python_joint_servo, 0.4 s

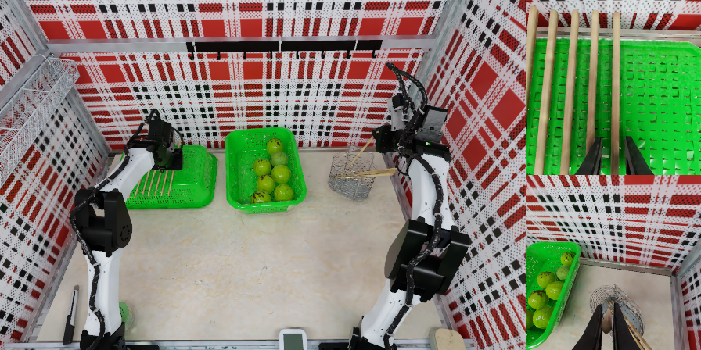R joints -19 106 102 -29 -32 -10, 521 -397 312, 85 26 -46, 22 -97 -14, 8. L joints -7 134 120 -42 -5 -7, 587 249 113, 55 2 -83, 3 -100 -1, 20. Camera -125 -70 903, 64 0 -77, -1 -100 -1
right.servo_j([-0.339, 1.841, 1.782, -0.513, -0.553, -0.170])
right.gripper.move(0.008)
left.servo_j([-0.119, 2.332, 2.090, -0.737, -0.083, -0.119])
left.gripper.move(0.020)

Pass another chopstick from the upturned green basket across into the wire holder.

right.servo_j([-0.320, 1.915, 1.694, -0.352, -0.571, -0.116])
right.gripper.move(0.000)
left.servo_j([-0.122, 2.344, 2.090, -0.716, -0.083, -0.114])
left.gripper.move(0.017)
